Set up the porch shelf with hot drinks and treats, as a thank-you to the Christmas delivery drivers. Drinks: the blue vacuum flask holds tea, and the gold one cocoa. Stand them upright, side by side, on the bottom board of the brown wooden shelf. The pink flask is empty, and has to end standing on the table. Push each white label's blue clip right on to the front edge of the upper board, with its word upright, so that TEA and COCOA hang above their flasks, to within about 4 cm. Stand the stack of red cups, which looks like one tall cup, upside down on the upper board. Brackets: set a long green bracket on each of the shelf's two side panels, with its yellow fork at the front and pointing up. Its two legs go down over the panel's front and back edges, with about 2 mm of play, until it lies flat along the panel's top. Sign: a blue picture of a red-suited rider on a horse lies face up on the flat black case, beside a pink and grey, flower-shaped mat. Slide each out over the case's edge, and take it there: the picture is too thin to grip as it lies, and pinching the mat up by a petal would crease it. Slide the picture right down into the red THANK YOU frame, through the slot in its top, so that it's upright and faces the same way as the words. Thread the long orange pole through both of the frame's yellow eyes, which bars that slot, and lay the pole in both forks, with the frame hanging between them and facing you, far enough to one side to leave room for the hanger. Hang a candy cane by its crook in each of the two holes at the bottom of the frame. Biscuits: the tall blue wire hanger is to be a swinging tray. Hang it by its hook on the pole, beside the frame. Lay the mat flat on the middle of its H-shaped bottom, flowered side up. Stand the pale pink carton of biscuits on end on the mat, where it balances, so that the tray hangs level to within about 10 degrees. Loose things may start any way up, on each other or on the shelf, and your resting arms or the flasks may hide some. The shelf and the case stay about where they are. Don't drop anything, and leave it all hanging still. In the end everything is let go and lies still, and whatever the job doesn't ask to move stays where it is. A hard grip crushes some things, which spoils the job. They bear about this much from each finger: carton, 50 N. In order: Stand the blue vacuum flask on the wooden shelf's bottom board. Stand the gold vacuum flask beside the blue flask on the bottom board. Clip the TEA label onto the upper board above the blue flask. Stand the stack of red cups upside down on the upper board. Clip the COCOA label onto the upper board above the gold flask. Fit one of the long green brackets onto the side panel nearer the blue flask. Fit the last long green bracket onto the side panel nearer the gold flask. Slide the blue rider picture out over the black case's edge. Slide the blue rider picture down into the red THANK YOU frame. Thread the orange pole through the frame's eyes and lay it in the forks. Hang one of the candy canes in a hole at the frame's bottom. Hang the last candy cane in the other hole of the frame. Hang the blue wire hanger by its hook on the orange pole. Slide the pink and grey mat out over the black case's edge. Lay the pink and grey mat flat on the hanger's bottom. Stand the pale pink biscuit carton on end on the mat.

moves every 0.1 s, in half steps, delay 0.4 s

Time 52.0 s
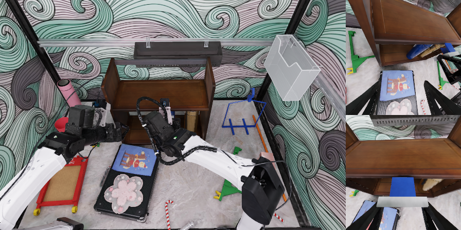C549 R490655379495550586600504504072 L444656367536564568593468481088

R513508500498504493490 L341530565509434521500
R507504501 L342538563506432521500
L344540562507430519500
L349540561507430519500
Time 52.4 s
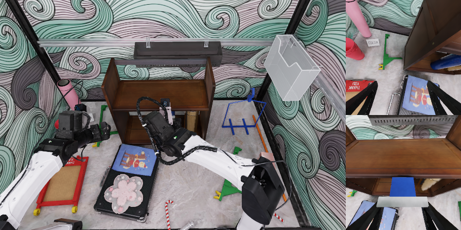C549 R492656379497551586600502502072 L420664374505565576598480510098

L351534563509430518500
L362526564510438516500
L373520563511446515500
L405510548511460512500
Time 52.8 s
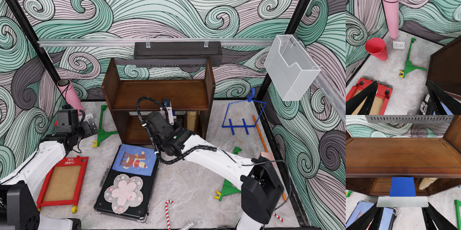C549 R493656380500551586600500501072 L397677383475567570591492541098

L431504536509472508500
L458486522510482506500
L472474515512486505500
L479470509510490503500
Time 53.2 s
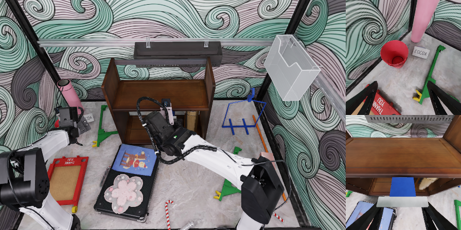C549 R493656380500551586600500500072 L378689392453567557577500564098

L481474507509490502500
L484474507507490504500
L482476506507492504500
L485482503506492502500
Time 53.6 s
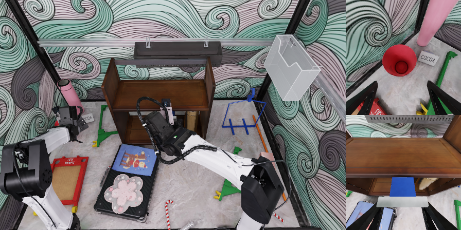C549 R493656380500551586600500500072 L374691395448566554573501568098

L490492499
L496494499
L500494500
L502498501
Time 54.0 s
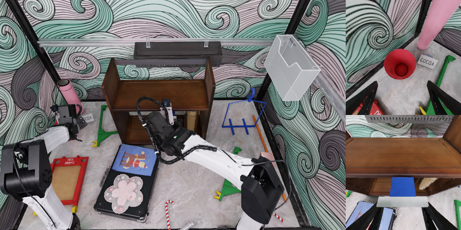C549 R493656380500551586600500500072 L372689396446564555571500570098

hold
R499500504
R499500507
R499500517
